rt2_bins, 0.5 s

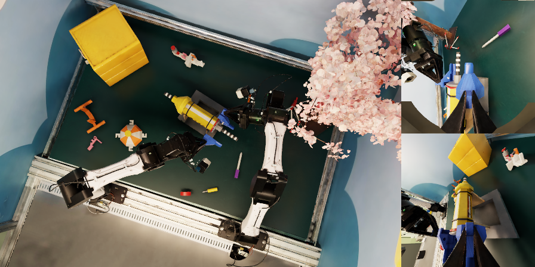R 438 -93 160, -9 93 -35, 69 -20 -70, 12. L 297 -37 161, 46 -64 -61, -68 18 -71, 12. Camera 173 -67 1404, 12 4 -99, 30 -95 0

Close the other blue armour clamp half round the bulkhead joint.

0 125 128 127 128 128 128 255 128 128 128 128 128 128 255
